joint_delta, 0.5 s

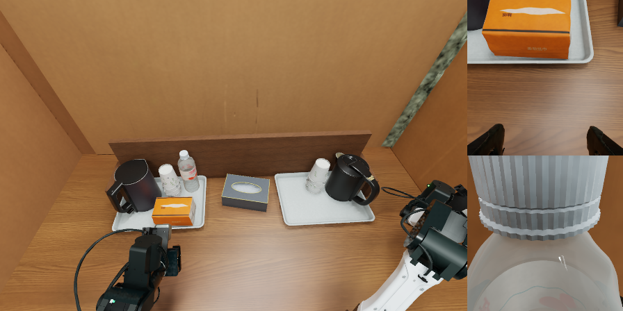R joints -44 126 73 36 44 8, 311 -724 139, 0 -98 -22, -100 -2 7, 62. L joints -10 33 28 -41 -8 -7, 216 233 153, 71 1 -70, 1 -100 0, 54. Camera -43 31 820, 69 0 -73, -2 -100 -2

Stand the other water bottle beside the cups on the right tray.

R517449502456495498488 L500500500500500500501
